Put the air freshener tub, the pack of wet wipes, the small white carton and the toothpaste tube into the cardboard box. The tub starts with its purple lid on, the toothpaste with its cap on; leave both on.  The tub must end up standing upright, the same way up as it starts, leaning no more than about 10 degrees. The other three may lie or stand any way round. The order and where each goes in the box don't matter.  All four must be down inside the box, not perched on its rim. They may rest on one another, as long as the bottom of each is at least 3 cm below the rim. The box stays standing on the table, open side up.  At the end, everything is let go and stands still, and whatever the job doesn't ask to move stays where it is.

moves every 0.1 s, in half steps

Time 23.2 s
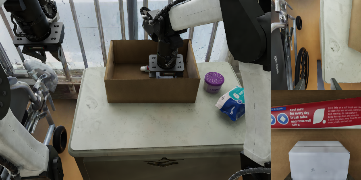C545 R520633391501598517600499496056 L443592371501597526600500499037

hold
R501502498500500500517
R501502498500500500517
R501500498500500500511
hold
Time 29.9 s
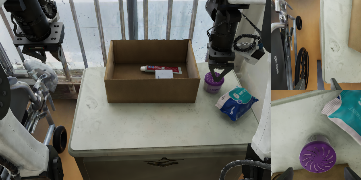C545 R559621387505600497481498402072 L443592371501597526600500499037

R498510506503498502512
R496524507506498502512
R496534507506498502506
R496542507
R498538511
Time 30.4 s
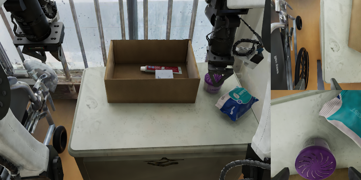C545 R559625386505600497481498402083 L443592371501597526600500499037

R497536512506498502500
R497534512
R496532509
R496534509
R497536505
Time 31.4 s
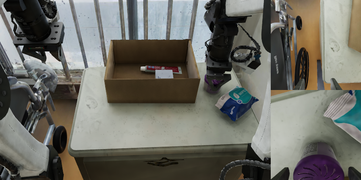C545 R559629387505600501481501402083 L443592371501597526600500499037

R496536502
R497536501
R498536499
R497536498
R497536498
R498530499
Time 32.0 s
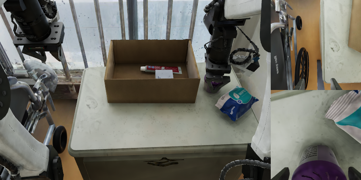C545 R559632387505600499481500402083 L443592371501597526600500499037

R497518501
R498506503
hold
hold
hold
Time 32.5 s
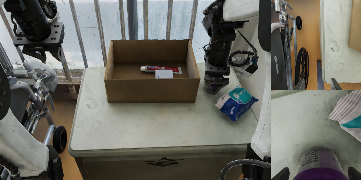C545 R559634388505600499481500402083 L443592371501597526600500499037

hold
R499500497499500502494
R499500497499500502494
R499500497499500502488
R497500498499500502488
R497500498499500502488
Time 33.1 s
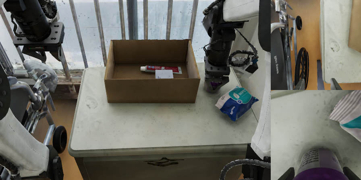C545 R559634388505600499481500402067 L443592371501597526600500499037

R498500499499500502488
R498500499499500502488
R498500499499500502488
R498500499500500500488
R498498499500500500494
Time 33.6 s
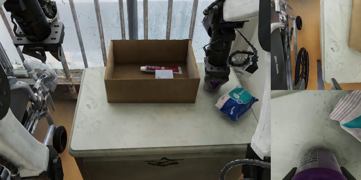C545 R559634388505600499481500402059 L443592371501597526600500499037

R498500499499500502494
R500478493497500501494
R499456487494498501504
R497418486493492503500
R494378494496486502500
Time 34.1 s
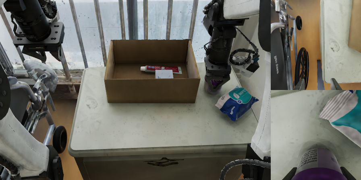C545 R559630386504600495483496402059 L443592371501597526600500499037

R491350503503480502500
R486338500503476502500
R468348494504474500500
R449358491504472500500
R428394487503472499500
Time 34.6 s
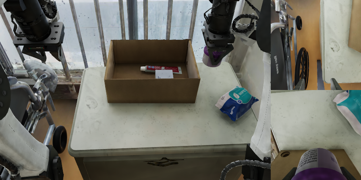C545 R553607391503600500497500400059 L443592371501597526600500499037

R419424489503474499500
R418460490499476497500
R419480496499480497500
R419496505499482497500
R418502509501482498500
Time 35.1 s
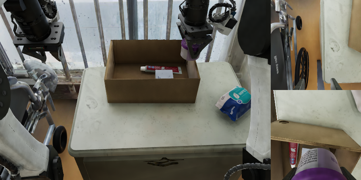C545 R536603391503600500515500401059 L443592371501597526600500499037

R421506511504484498500
R421510511506484499500
R423516512506486499500
R423518520507486500500
R422522526509486501500
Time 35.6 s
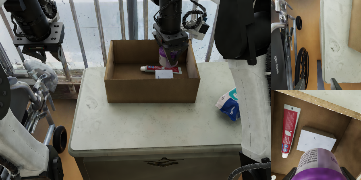C545 R520609391504600497529496404059 L443592371501597526600500499037

R422524528511486502500
R421528530511486502500
R421530530511484502500
R424532530512484503500
R431534527512484503500
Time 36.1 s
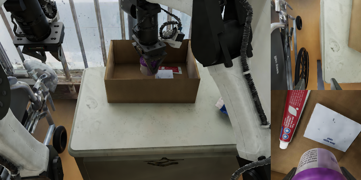C545 R506619393505600497539495408059 L443592371501597526600500499037

R443530525512486503500
R451528528512488503500
R463522528512492503500
R468520527512494503500
R475514524512494503500
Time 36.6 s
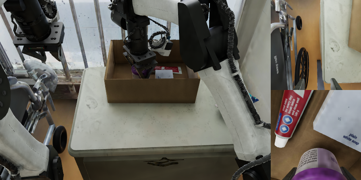C545 R500628394505600497544495411059 L443592371501597526600500499037

R479512522512496503500
R484512518511496502500
R489516514509496501500
R492514509506496499500
R492514509506498499500
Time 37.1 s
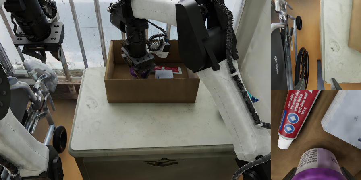C545 R499630395504600499546498411059 L443592371501597526600500499037

R492514509507498500500
R493516507506498499500
R494518506
R493508507507498500500
R493504507506498499500
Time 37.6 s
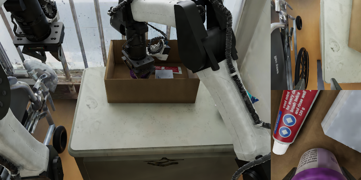C545 R499632395504600499546497411059 L443592371501597526600500499037

R493504507506498499500
R493504507506498499500
R493504507506498499500
R493504507506498499500
R493504507506498499500
R493504507
R496504507
R500504504
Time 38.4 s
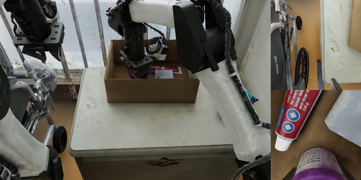C545 R498633395504600501547499412059 L443592371501597526600500499037

R501504506
R504504505
R505504503
R505502503
R503502502
R504502500
R503502502
R503502502
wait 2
R502502501500500500515
R502502501500500500515
R500502500500500500510
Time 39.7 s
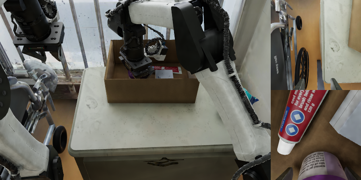C545 R497634396505600502547500412073 L443592371501597526600500499037

R502492494
R500488493
R500488493
R503468488
R507448485496500500500
R518416483497498498500
R526382486
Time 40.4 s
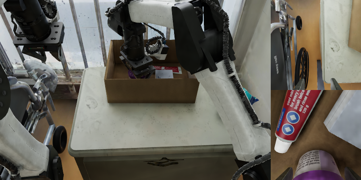C545 R498632395506600500547497412073 L443592371501597526600500499037

R542380487503494502500
R560384481506494502500
R575394477506494502500
R582408469506494499500
R581426466504492498500
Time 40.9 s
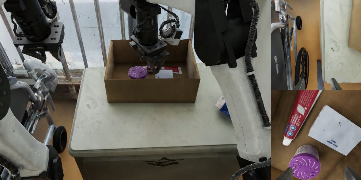C545 R509617393506600502549499413073 L443592371501597526600500499037

R580436468504492498500
R578438472506492499500
R577436473507492500500
R577438473510490499500
R576442475512490500500
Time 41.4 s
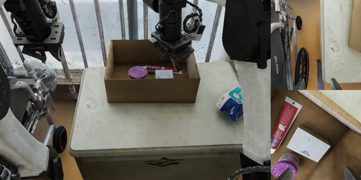C545 R525610386508600501552496415073 L443592371501597526600500499037

R576448475512490500500
R576454478513490501500
R573462478514490500500
R573466478514490500500
R572472477516490501500
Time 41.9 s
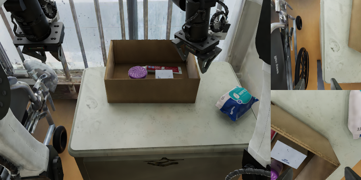C545 R540607379510600502555496417073 L443592371501597526600500499037

R573476478516490501500
R573482478516490501500
R571488482517488499500
R570496483516488498500
R569500485516488498500
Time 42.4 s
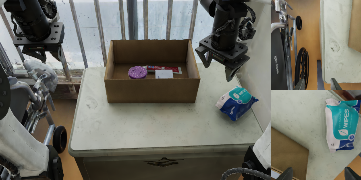C545 R556608372510599503558496419073 L443592371501597526600500499037

R562502488516490498500
R559504490516490498500
R545502496517490496500
R540502500517492496500
R531502503516492498500
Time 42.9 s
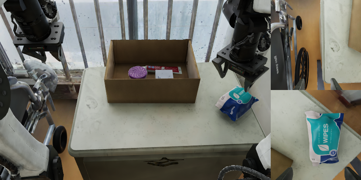C545 R566613366511599504561496421073 L443592371501597526600500499037

R527502506516494498500
R522500510516496498500
R517498511516496498500
R513496513516498498500
R513494513516498498500
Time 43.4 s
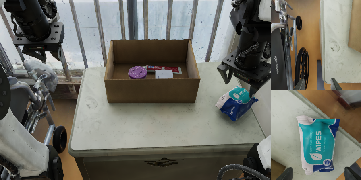C545 R569617365512599504562496422073 L443592371501597526600500499037

R510494514516500498500
R510494514516500498500
R509496513513500499500
R508496510513500499500
R507492512513500499500
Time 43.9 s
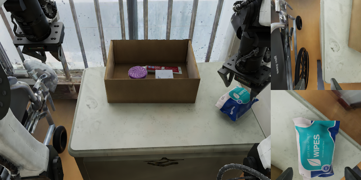C545 R570620364512599505563496422073 L443592371501597526600500499037

R505488510513500499500
R505484515513500499500
R505482515513502499500
R506482513513502499500
R506482513513502499500
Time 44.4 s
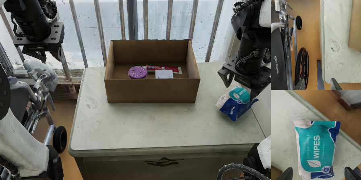C545 R571620365512599506563497422073 L443592371501597526600500499037

R505484510510502499500
R503490507507500500500
R500496504
hold
hold
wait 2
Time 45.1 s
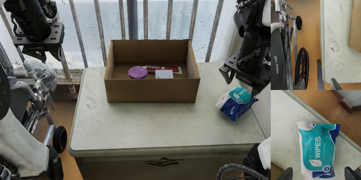C545 R571619366512599509562500422073 L443592371501597526600500499037

R499514502501500498520
R498528506503500499520
R500538504503500499511
R498540506
R497538508
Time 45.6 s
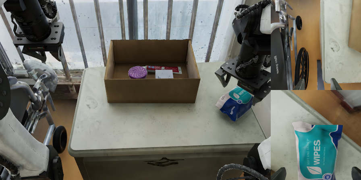C545 R571623365512599511562501422093 L443592371501597526600500499037

R497536508
R498534506
R500534504
R499532502
R499532502493500500500
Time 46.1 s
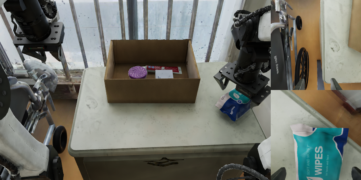C545 R571627366513598513562502422093 L443592371501597526600500499037

R497532501493500500500
R498532499493500500500
R498532496493500500500
R499534494493500500500
R498530496493500500500
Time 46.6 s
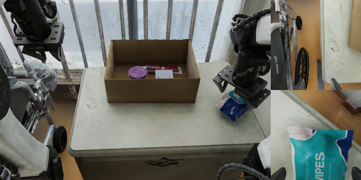C545 R571630366513598512562502422093 L443592371501597526600500499037

R498524496493500500500
R498518496
R498516496
R498516496493500500500
R498516496493500500500
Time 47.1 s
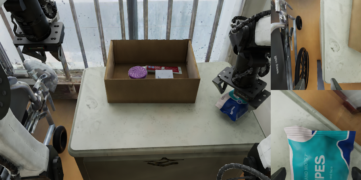C545 R571631366512599511562501422093 L443592371501597526600500499037

R500514496
R501506498
hold
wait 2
R500500500500500500494
R500500500500500500494
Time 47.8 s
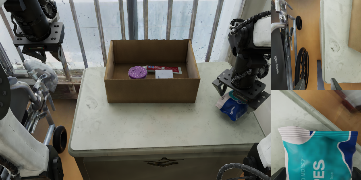C545 R571633366512599509562499422089 L443592371501597526600500499037

R500500500500500500488
R500500500500500500488
R500500500500500500488
R500500500500500500488
R497500501502500501488
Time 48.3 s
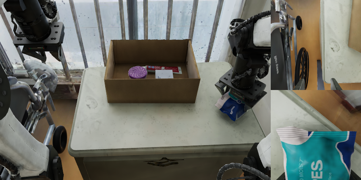C545 R571633366513599509562499422070 L443592371501597526600500499037

R497500501502500501488
R498500499500500500488
R500500500502500501488
R500500500500500500488
R500500500500500500494
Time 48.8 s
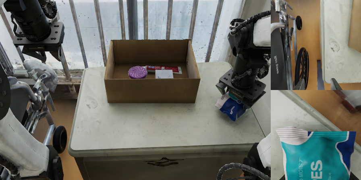C545 R571633366513599509562499422065 L443592371501597526600500499037

R498500499500500500494
R497480493497498501494
R495462490494496501504
R483426496494488501500
R475390503495482504500
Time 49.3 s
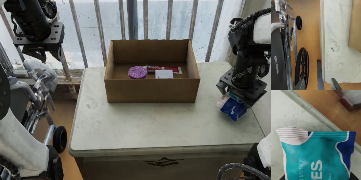C545 R571630365513599506563497423065 L443592371501597526600500499037

R456364520500470504500
R447358520498462506500
R435370515496458507500
R431384511493456507500
R429414511492460505500
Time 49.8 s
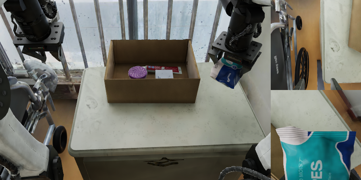C545 R561605374509599514579502439065 L443592371501597526600500499037

R428440516491462503500
R426464519490464501500
R426472526493466500500
R425478532497468501500
R425480535500468500500
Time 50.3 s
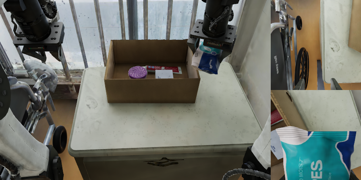C545 R546601381507599514591500458065 L443592371501597526600500499037

R424484537500468500500
R425486540503468499500
R426494541503468499500
R426500541503466499500
R431514544503466499500
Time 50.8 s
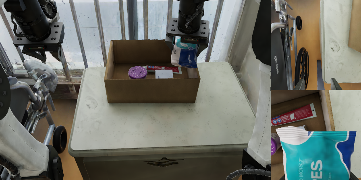C545 R532603389505599514597498476065 L443592371501597526600500499037

R433524545503468502500
R443534537505472503500
R447538535507474507500
R455534526507480507500
R461540513505482508500
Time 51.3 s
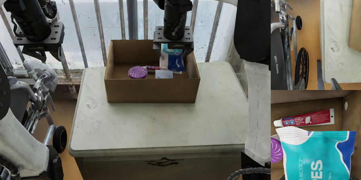C545 R524611393504599516600498490065 L443592371501597526600500499037

R469542504501486506500
R474540500501490506500
R476530504501492506500
R478524505501494506500
R480520506503494507500
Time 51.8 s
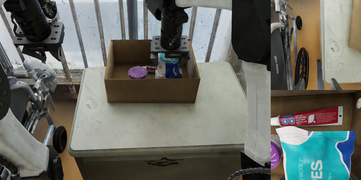C545 R522618393503599515600498494065 L443592371501597526600500499037

R482520503501494506500
R483520501501494506500
R482516503501494506500
R482516503501496506500
R483518501500496504500
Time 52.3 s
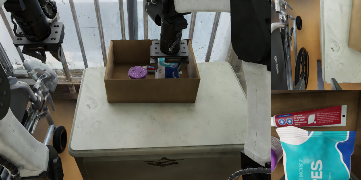C545 R522622393503599516600498494065 L443592371501597526600500499037

R483514501500496504500
R486510500500496504500
R486504500
R486502500
R486502500
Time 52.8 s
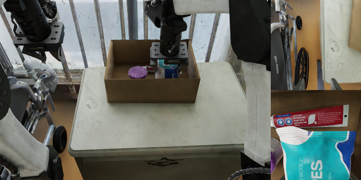C545 R522623393503599516600498494065 L443592371501597526600500499037

R486502500
R487502501
R490502501
R494500501
R494500501
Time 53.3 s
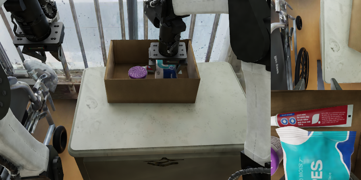C545 R521623393501599516600499496065 L443592371501597526600500499037

R496500502
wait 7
R497498501500500500519
R500498500500500500519
R500498500500500500512
R504496500
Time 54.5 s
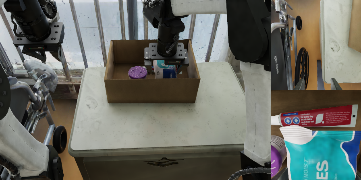C545 R519624393500599515600500497083 L443592371501597526600500499037

R506496502
R504496500
R507482497499502497500
R509468494497500498500
R513440491
R517422485495500497500
R530408476493500496500
